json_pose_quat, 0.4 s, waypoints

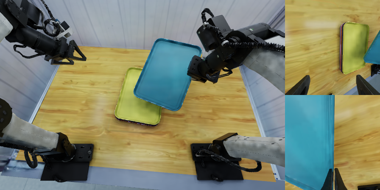R 264 -203 183, 27 9 -96, -35 -92 -19, 4. L 326 260 214, 18 -50 -84, -17 -86 48, 76. Camera -33 0 615, 45 0 -89, 0 -100 0
{"right": {"position": [0.264, -0.203, 0.183], "rotation": [0.072, -0.972, 0.189, -0.123], "gripper": 0.004}, "left": {"position": [0.326, 0.260, 0.214], "rotation": [0.257, 0.959, -0.061, 0.109], "gripper": 0.076}}

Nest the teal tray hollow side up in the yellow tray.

{"right": {"position": [0.253, -0.143, 0.120], "rotation": [0.146, -0.982, 0.119, -0.002], "gripper": 0.000}, "left": {"position": [0.327, 0.260, 0.214], "rotation": [0.257, 0.958, -0.061, 0.109]}}
